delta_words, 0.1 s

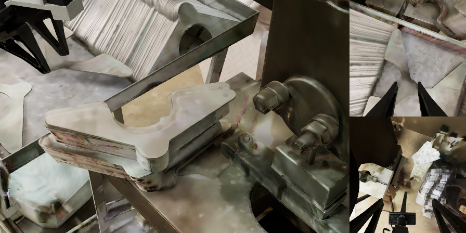R 415 158 118, 22 88 42, 88 1 -48, 93. L -167 429 549, 50 83 -25, -47 2 -88, 40. Camera 460, 0 70 71, 100 0 0

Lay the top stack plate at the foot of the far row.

R right 0 L left 4 up 1 near 4 tipnear 2 tipleft 1 close 11
